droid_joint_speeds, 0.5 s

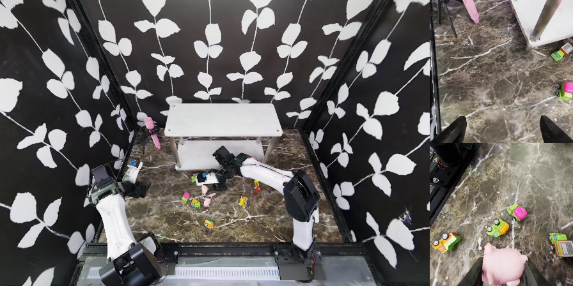R joints 45 113 87 -43 -39 -57, 241 88 126, -24 65 -72, 94 33 -2, 42. L joints 35 60 51 -53 29 43, 246 378 180, 62 -15 -77, -25 -97 -1, 80. Camera -110 60 906, 63 -1 -78, 0 -100 1

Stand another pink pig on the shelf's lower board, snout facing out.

[-0.09, 0.45, 0.14, 1.22, 0.20, 0.90, 0.56, 0.00, 0.00, 0.00, 0.00, 0.00, 0.00, 0.12]
